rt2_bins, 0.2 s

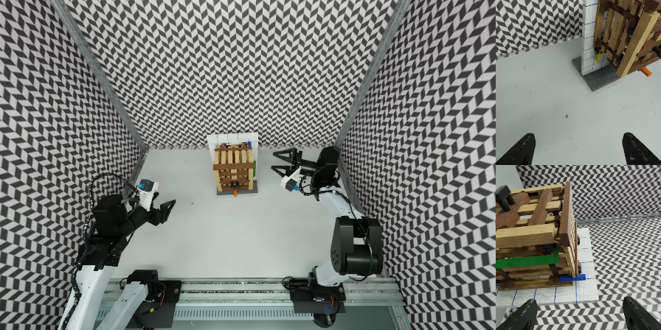R 376 -156 311, 29 96 0, 7 -3 100, 69. L 244 240 270, 82 -37 -44, -42 -91 -1, 70. Camera -113 -59 887, 63 1 -77, 0 -100 -1

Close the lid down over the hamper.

0 128 128 128 128 128 128 61 128 128 128 128 128 128 59
